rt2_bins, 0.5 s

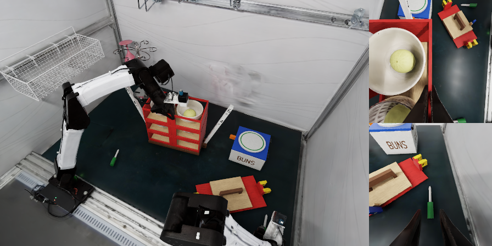R 164 -464 68, 78 0 -63, 1 -100 1, 37. L 372 8 222, 8 -50 -86, -99 -16 0, 5. Camera -134 -299 817, 61 30 -73, 44 -90 0

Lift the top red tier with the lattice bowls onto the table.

0 128 128 128 128 128 128 151 128 128 132 127 127 128 255
